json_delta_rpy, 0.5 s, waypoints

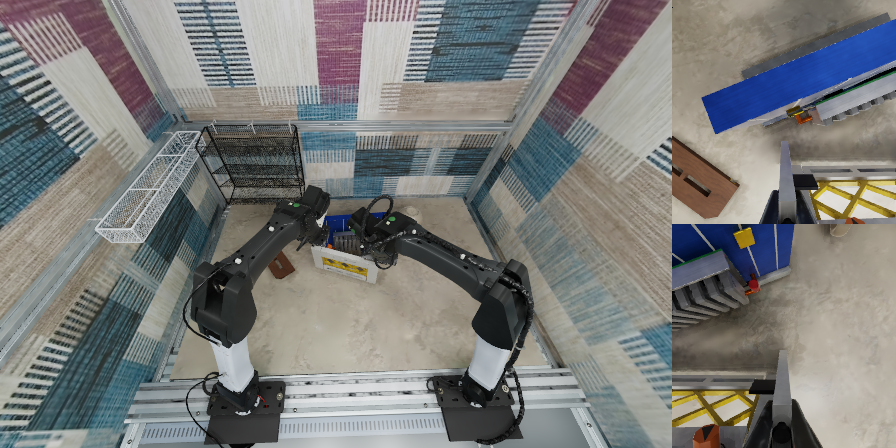R 346 -84 156, 37 -15 -92, -32 -95 2, 10. L 416 114 159, 37 -13 -92, -33 -94 0, 10. Camera -46 56 799, 63 -1 -77, -3 -100 -1

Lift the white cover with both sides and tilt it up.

{"right": {"position": {"x": 5.6, "y": 8.9, "z": 5.9}, "rotation": {"roll": 2.6, "pitch": -0.6, "yaw": 0.7}, "grip": 0.07}, "left": {"position": {"x": -1.7, "y": -3.3, "z": 1.1}, "rotation": {"roll": -1.1, "pitch": 0.9, "yaw": -0.8}, "grip": 0.07}}
